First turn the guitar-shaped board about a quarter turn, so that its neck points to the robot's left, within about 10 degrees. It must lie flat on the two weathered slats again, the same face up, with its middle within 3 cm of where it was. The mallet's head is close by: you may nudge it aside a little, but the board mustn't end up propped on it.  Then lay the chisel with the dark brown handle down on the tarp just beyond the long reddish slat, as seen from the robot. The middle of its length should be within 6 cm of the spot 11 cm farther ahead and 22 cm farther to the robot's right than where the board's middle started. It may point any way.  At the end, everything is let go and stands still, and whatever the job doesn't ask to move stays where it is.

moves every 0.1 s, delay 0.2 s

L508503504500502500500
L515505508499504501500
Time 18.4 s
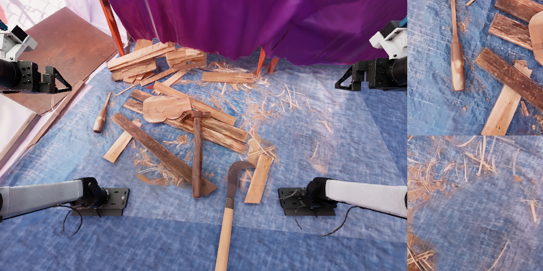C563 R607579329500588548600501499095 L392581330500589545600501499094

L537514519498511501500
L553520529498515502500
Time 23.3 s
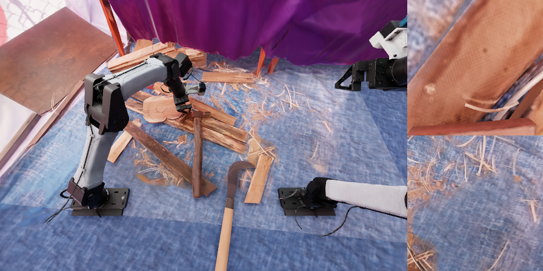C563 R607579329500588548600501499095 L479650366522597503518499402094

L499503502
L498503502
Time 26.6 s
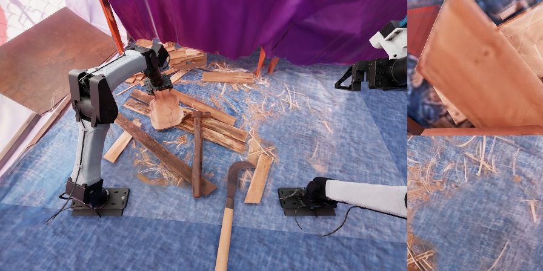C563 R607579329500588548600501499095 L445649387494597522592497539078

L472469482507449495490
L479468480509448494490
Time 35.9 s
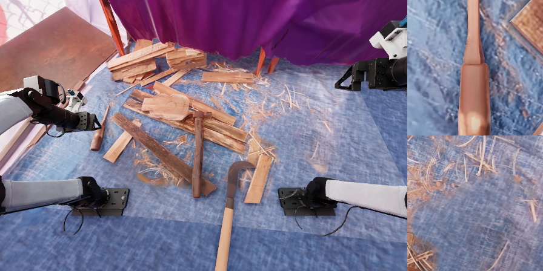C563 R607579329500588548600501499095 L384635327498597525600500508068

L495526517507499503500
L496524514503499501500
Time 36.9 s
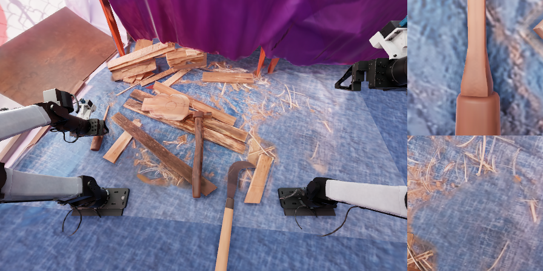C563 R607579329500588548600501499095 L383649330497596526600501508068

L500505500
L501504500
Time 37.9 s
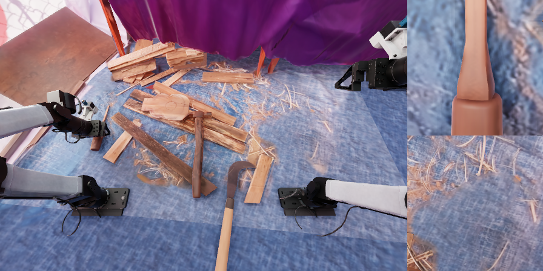C563 R607579329500588548600501499095 L383652329498597523600500508068

L499499501
L499499501
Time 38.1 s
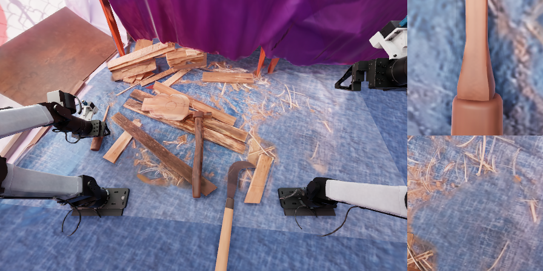C563 R607579329500588548600501499095 L383652329498597523600499509068

L499498502
L500499502
L500499502
L500499501
L499498501
L499499501
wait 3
L500499500500500500460
L500499500500500500460
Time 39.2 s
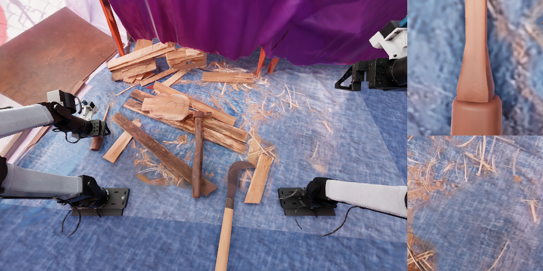C563 R607579329500588548600501499095 L383652329498597523600500509068

L500500500500500500460
L500500500500500500467
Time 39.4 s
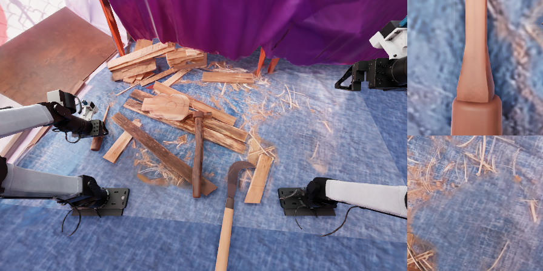C563 R607579329500588548600501499095 L383652329498597523600500509042

L500500500500500500468
L500500500500500500468
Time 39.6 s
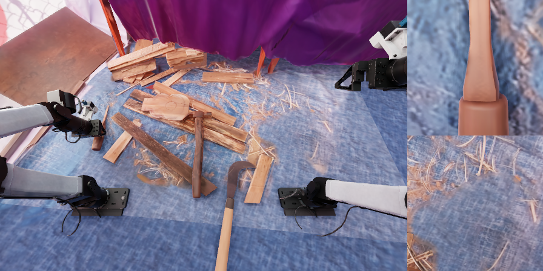C563 R607579329500588548600501499095 L383652329498597523600500509033

L501493500
L501487500
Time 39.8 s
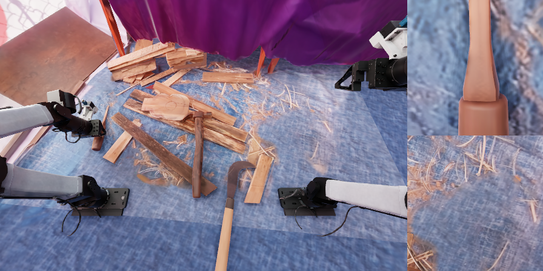C563 R607579329500588548600501499095 L383652329498597523600500509033

L507469504501504501490
L513453508503507502490
L529441516506515503490
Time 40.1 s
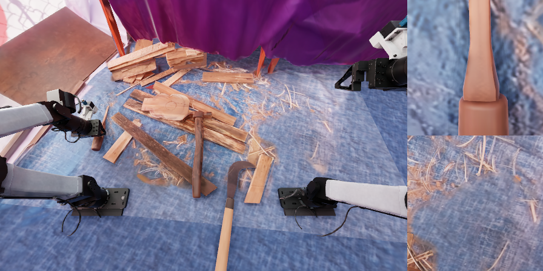C563 R607579329500588548600501499095 L383651329498598522600500509033

L542439520507521504490
L556452522507528505490
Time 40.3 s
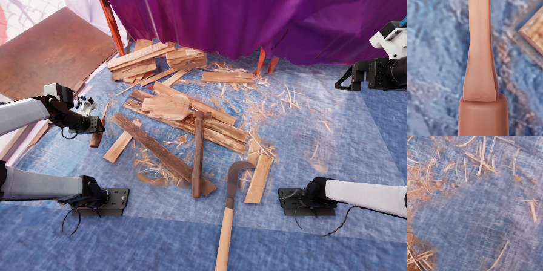C563 R607579329500588548600501499095 L385644332498597524600501505033

L562464522507532506490
L564476524509534507490
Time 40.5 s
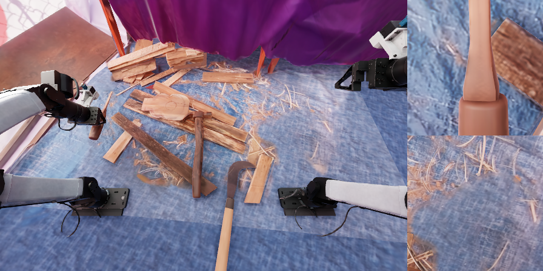C563 R607579329500588548600501499095 L393634337499596530600503493033

L564480530513535507490
L565487536517536508490
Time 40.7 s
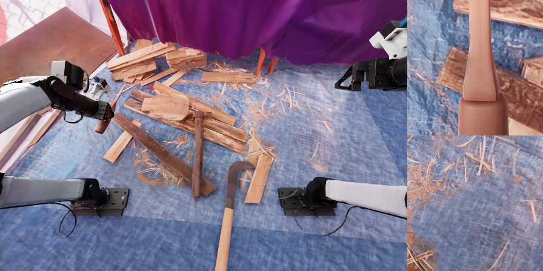C563 R607579329500588548600501499095 L404629340503594533597505475033

L566490543521536507490
L568488549525536506490
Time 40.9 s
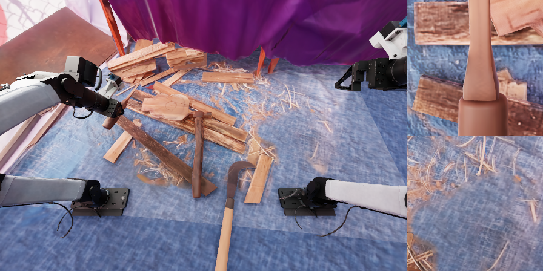C563 R607579329500588548600501499095 L415627343507593535590509457033

L569485554527536505490
L571481557529536505490
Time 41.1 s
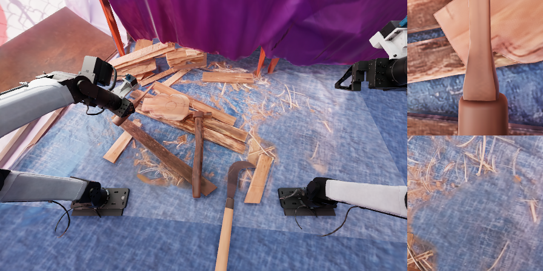C563 R607579329500588548600501499095 L426628347512592538580515441033

L573479558529537504490
L575478557528537504490
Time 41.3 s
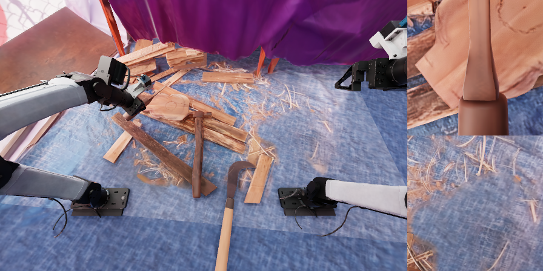C563 R607579329500588548600501499095 L436629353517589543567522429033

L577477555527538505490
L580477552525539505490
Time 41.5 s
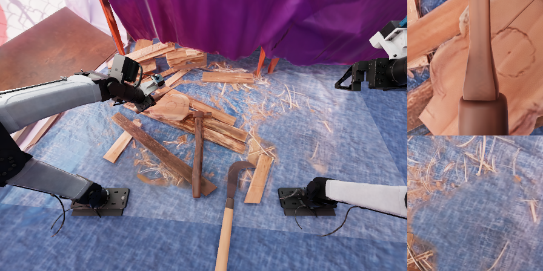C563 R607579329500588548600501499095 L447629360522585548552531421033

L581478548523540506490
L581485544519540507490
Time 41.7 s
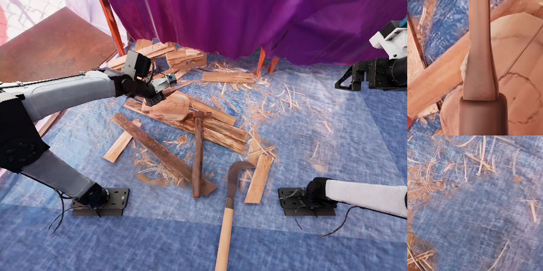C563 R607579329500588548600501499095 L458629367528581551536540416033

L580492540516540508490
L572506531511538510490
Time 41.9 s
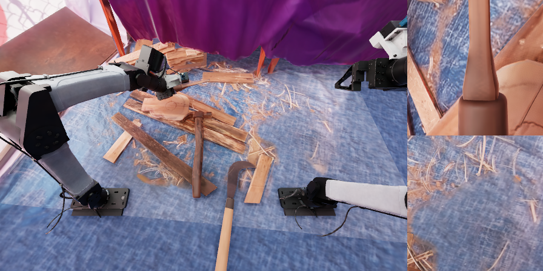C563 R607579329500588548600501499095 L470628375535578552518549415033

L564519522507536511490
L548529512502530511490
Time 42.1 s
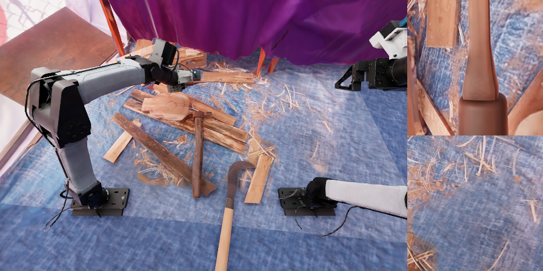C563 R607579329500588548600501499095 L482627383541576551500556417033

L537533505499525509490
L523531499497519507490
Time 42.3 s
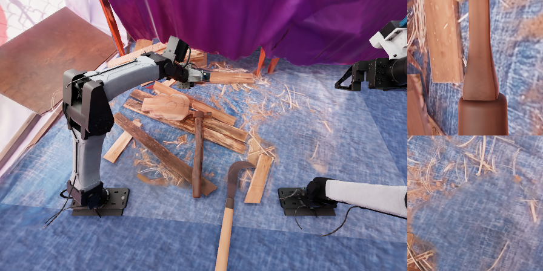C563 R607579329500588548600501499095 L492631389544576547484559421033

L517527496497515505490
L511522493496511503490
